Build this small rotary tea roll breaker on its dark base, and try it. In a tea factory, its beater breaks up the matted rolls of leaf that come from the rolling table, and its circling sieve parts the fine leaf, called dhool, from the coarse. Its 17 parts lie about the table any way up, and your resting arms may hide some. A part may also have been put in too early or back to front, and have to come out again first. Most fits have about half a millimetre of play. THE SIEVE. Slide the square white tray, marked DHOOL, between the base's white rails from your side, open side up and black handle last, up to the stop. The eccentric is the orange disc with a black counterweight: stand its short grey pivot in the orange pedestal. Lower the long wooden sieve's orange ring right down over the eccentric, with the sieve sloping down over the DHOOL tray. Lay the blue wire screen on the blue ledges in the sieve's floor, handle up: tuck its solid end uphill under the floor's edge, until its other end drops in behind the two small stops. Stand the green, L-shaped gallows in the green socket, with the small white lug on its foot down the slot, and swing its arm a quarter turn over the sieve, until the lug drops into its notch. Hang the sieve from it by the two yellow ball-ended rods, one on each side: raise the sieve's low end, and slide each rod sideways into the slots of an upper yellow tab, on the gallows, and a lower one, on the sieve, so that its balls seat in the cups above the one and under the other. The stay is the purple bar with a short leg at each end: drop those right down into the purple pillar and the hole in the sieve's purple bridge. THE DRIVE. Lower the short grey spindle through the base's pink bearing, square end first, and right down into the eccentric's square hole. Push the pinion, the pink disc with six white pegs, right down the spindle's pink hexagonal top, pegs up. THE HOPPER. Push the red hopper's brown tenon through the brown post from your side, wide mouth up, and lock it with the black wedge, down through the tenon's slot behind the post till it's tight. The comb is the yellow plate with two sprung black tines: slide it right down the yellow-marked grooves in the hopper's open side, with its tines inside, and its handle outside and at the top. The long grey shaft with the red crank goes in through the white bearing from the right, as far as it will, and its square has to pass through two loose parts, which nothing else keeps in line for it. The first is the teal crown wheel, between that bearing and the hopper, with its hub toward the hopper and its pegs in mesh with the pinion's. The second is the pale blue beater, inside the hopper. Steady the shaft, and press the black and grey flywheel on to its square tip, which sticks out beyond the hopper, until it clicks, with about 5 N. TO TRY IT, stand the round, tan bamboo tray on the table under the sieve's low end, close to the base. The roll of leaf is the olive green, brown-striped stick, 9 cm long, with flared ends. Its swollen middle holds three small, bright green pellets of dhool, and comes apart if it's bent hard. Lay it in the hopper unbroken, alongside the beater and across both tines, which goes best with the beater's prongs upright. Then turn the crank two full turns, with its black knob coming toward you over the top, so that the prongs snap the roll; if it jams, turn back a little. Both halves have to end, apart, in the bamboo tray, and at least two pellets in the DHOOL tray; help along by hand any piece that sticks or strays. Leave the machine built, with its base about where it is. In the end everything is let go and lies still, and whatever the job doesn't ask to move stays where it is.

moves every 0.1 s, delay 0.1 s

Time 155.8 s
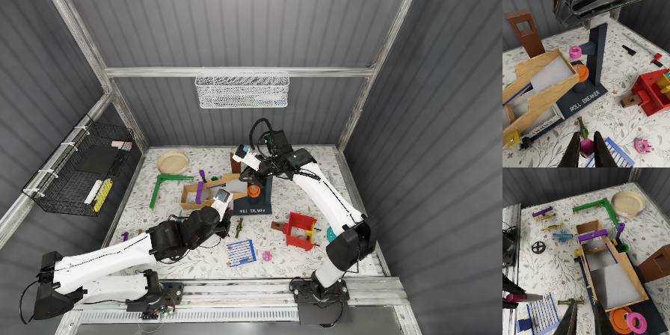C551 R493648353421560516528511595016 L484662332546553571584499446012

R522489489495508511500 L508484522500494502490
R521493490497507512500 L509484524501495501490
R522498490499507513500 L511484527501495501490
R528504488498508513500 L516479534501495501490
R522498492501506511500 L513484526501496501490
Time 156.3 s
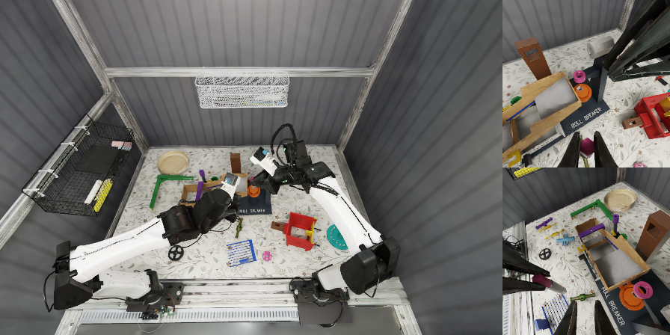C551 R502651350419554521538522590016 L489655341542552575587499452012

R517499494502505512500 L512486526501497502490
R515506494502504512500 L512488528501498502490
R518517492500505512500 L516485537501497502490
R514508494502504510500 L513490528
R510508495504504510500 L513493528501498502490
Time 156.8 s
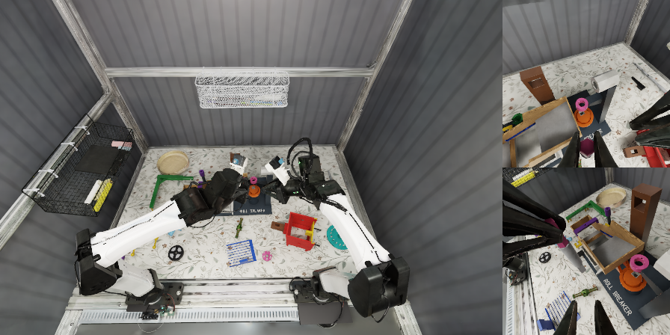C551 R511659347416547528545532583016 L496647355538549578590498458012

R509510496505504511500 L513494530
R511520496503505511500 L515492538501498502490
R509512498503504509500 L512495530
R504499500505501507500 L510501526500498502490
R501488501507500506500 L509504522
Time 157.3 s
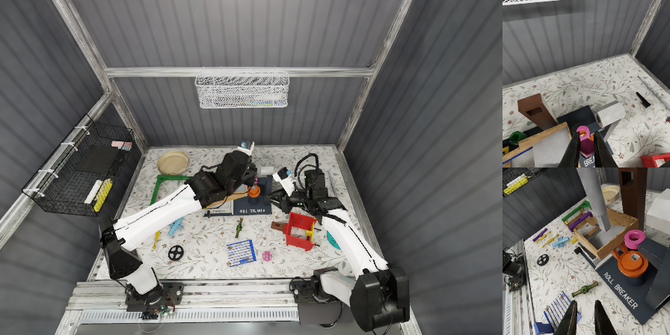C551 R514668345415541532548538579016 L500643366536547581592498461012

R501488499507499505500 L509504524500498502490
R501492498506499503500 L507505523
R502494497504499503500 L505506516
R502496497503499502500 L503509509
R501497498 L502511505
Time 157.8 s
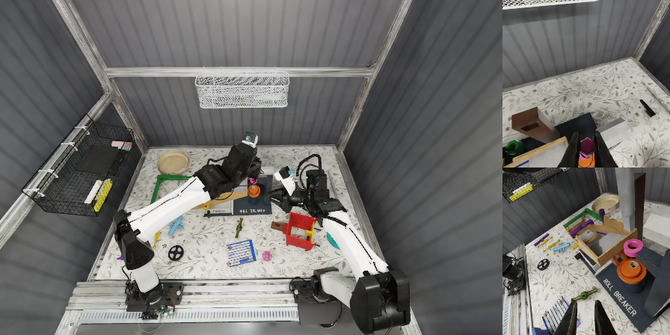C551 R514665346413536534546536581016 L502643373533547582593498463012

L502514504
L502517504
L502518504
L502514504
L502510504502500500490
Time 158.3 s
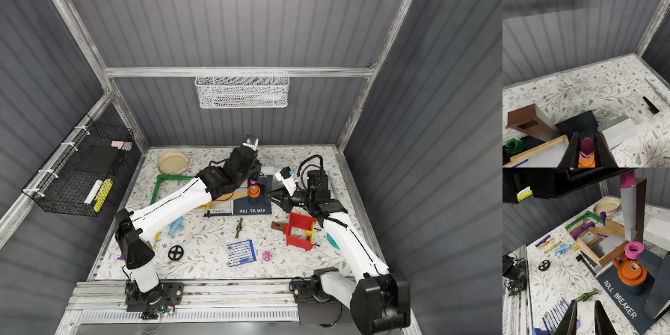C551 R514665346413535534545535582016 L502648374533549581593499463012

L502506504
L501503503
L501499503
L501498503
L500500502
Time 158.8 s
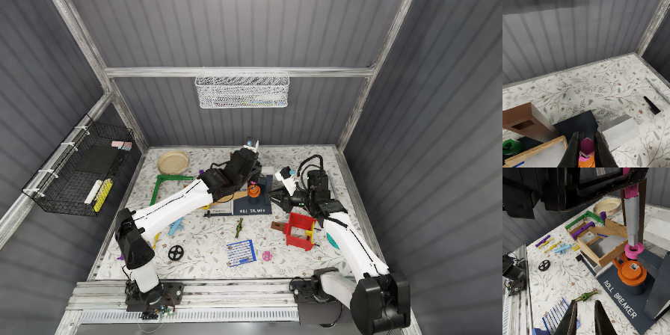C551 R514665346413535534545535582016 L503650374533548581593498463012

hold
hold
hold
hold
hold
